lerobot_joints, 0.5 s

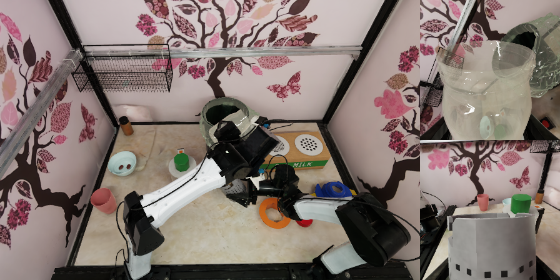R joints 29 88 30 52 -53 -3, 253 -10 203, 13 99 -6, 99 -14 -3, 76. L joints -59 108 114 -49 -63 18, 357 -1 371, 94 18 -30, -14 -57 -81, 74. Camera -132 62 905, 65 0 -76, -2 -100 -1
{"right_j1.pos": 28.5, "right_j2.pos": 87.7, "right_j3.pos": 29.6, "right_j4.pos": 51.9, "right_j5.pos": -53.1, "right_j6.pos": -2.7, "right_grip.pos": 83, "left_j1.pos": -58.8, "left_j2.pos": 107.7, "left_j3.pos": 114.5, "left_j4.pos": -49.3, "left_j5.pos": -62.8, "left_j6.pos": 18.3, "left_grip.pos": 81}

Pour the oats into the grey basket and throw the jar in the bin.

{"right_j1.pos": 32.1, "right_j2.pos": 84.9, "right_j3.pos": 28.8, "right_j4.pos": 54.6, "right_j5.pos": -47.1, "right_j6.pos": -0.1, "right_grip.pos": 38, "left_j1.pos": -46.6, "left_j2.pos": 105.6, "left_j3.pos": 106.5, "left_j4.pos": -25.1, "left_j5.pos": -37.6, "left_j6.pos": 24.4, "left_grip.pos": 36}
